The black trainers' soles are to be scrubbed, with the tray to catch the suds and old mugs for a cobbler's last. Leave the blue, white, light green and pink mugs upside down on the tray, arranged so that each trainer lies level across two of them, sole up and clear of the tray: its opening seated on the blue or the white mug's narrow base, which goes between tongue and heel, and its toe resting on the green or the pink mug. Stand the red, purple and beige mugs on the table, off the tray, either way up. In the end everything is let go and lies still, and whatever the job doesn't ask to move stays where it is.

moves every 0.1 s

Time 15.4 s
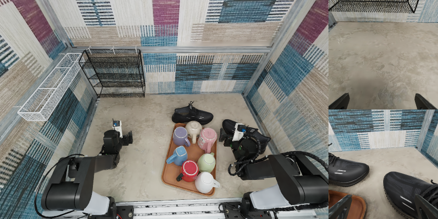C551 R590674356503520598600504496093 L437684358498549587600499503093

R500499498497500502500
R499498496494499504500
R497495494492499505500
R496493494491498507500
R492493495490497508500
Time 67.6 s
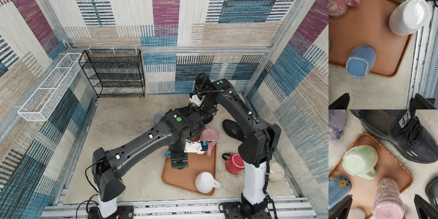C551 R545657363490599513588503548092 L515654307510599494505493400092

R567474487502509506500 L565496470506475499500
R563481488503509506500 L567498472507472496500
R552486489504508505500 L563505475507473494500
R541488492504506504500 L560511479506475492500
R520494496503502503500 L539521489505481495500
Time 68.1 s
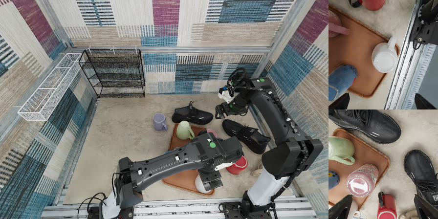C551 R576646359488597521596505529092 L542654290516599502528497404092

R503499500502498502500 L522528498504487499500
R494504500500496502500 L510523505503492500500
R493504501500496502500 L507514508503494500500
R493504501500497502500 L508505509504496498500
R494504501500497502500 L507503508504497499500
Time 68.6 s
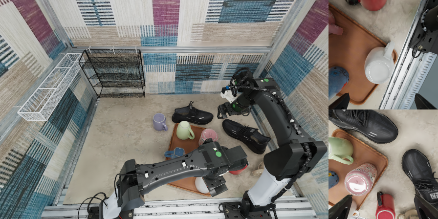C551 R577645358488597521595506529092 L545660288516599503536497407092

R494504501500497502500 L506503508504498499500
R496502501 L504503507504498500500
R497501501 L504503506503499500500
L503504504
L502504503
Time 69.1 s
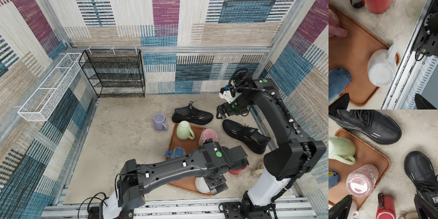C551 R576646359485597521595507532092 L545660290516599506537500407092

L502502501
hold
hold
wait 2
L504509502500500498500
L508520504501500497500
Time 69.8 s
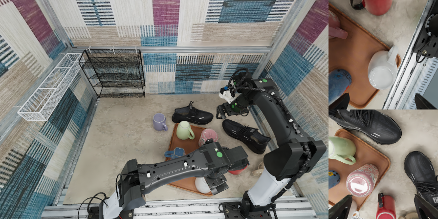C551 R575646359485597521595507532092 L546662290516598507537500407092

L508533504
L507536503
L505530503501500498500
L502524502500500499500
L501514502
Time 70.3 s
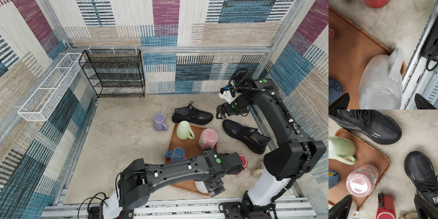C551 R575646359485597521595507532092 L547674290515599507537500407092

L500508502
L499504501
L497504501
L496503500
L497501500
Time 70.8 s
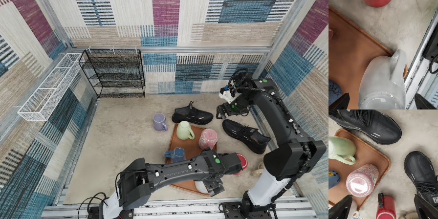C551 R575646359485597521595507532092 L547676291516599507538500407092

L499499499500500500460
L499498499500500500460
L499499499500500500460
L499499499500500500460
L499499499500500500460
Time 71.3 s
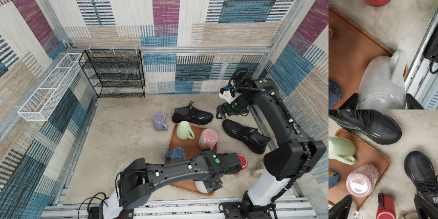C551 R575646359485597521595507532092 L547676291516599507538500407068

L499499499500500500460
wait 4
R517504498498493495500 L499493500
R534507497496487491500 L498487500
R558512495493477486500 L496485499500500501490
R575517496491470483500 L494482498500500502490
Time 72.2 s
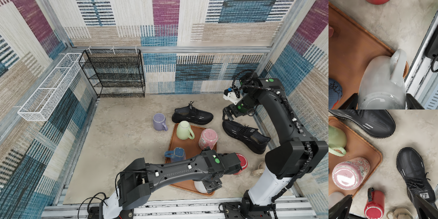C551 R587647358490598517591502542092 L546676291514599507538501407068

R580521498489467484500 L494478497499502502490
R579524499489466486500 L494476496498504502490
R567527501490471490500 L495473500498511501490
R556530502492476493500 L496472503497519501490
R533533498493483496500 L503471521500522496490
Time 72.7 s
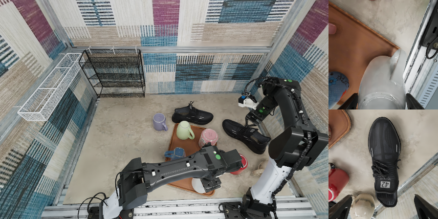C551 R615657358500600505575497566092 L543669291511599504529500404068

R516535495493489498500 L510473539503522491490
R504527495494493499500 L510488543504514492490
R502515498497496500500 L509502538504507494490
R502505502 L510512521502504496490
R502504500 L511517508501504496490
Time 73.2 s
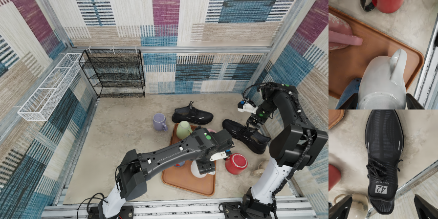C551 R617664357500600502571499571092 L542667306516599506520502402068

R501504499 L510519500500504497490
R501505498 L508519499500503498490
R500504498 L507512499500502498490
R500504498 L506509499500502498490
R500504498 L507504499500502497490
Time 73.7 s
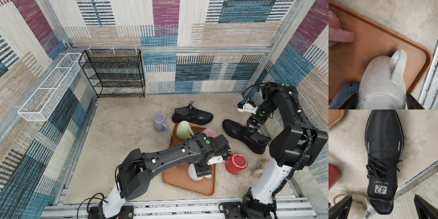C551 R617664357500600502570499572092 L540676305512599504519501402068

R500504498 L508500499500502497490
R500504498 L509496500500502496490
R500502498 L509496500500502496490
R500501498 L509495500500502496490
L509496500500502496490
